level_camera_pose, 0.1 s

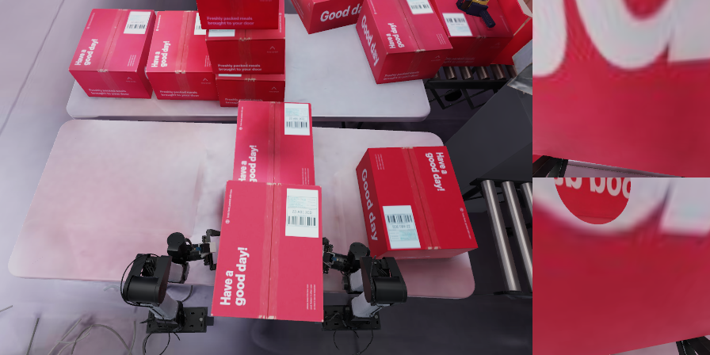R 149 1150 231, -96 10 26, 25 -15 96, 95. L -128 1132 249, 98 7 16, 15 16 -98, 95. Camera 1248, 1 91 42, 100 -1 0
R537787308404510526525485596095 L468783312598507516515516402095

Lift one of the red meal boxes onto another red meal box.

R536780306402506520518475595095 L469777308600503507505531405095
